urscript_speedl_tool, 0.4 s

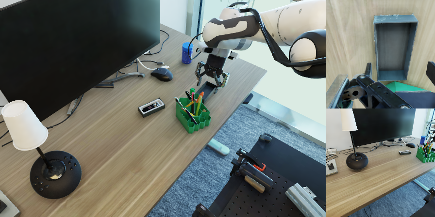R 192 799 816, -20 93 -29, 80 -2 -60, 82. Camera 842, 0 75 66, 100 0 0

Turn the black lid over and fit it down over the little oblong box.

speedl(in_tool([0.005, 0.000, 0.023, 0.00, 0.00, 0.00]), a=5)
rq_move(19)
